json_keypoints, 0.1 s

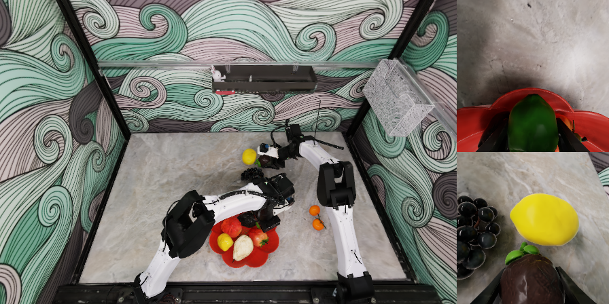R 550 -105 27, 18 70 -69, 98 -4 21, 56. L 242 -73 57, 7 -13 -99, -89 -45 0, 53. Camera -119 59 883, 64 0 -76, 0 -100 0
{"right": {"points": [528.0, -189.4, 109.7, 512.4, -103.4, 19.0, 587.0, -106.6, 35.4]}, "left": {"points": [234.0, -57.9, 176.1, 209.1, -89.4, 57.2, 274.7, -56.5, 57.4]}}

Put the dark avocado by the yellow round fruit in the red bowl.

{"right": {"points": [528.0, -189.4, 109.8, 532.0, -104.3, 23.4, 567.4, -105.8, 31.2]}, "left": {"points": [234.6, -57.1, 182.5, 209.5, -88.5, 63.6, 275.3, -55.5, 63.8]}}
